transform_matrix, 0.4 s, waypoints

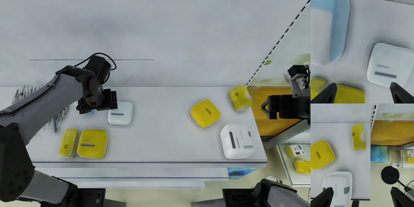R 259 -358 201, 47 2 -88, 1 -100 -1, 91. L 317 237 93, 21 7 -98, 18 -98 -3, 84. Camera -17 31 715, 49 0 -87, 0 -100 0
right matrix: 0.881 0.008 0.472 0.259 0.000 -1.000 0.017 -0.358 0.473 -0.014 -0.881 0.201; gripper: 0.091
left matrix: 0.962 0.178 0.209 0.317 0.167 -0.983 0.071 0.237 0.218 -0.034 -0.975 0.093; gripper: 0.084

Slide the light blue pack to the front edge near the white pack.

right matrix: 0.882 0.008 0.471 0.259 0.000 -1.000 0.017 -0.358 0.471 -0.015 -0.882 0.201; gripper: 0.092
left matrix: 0.809 0.520 0.273 0.356 0.481 -0.854 0.199 0.230 0.337 -0.030 -0.941 0.091
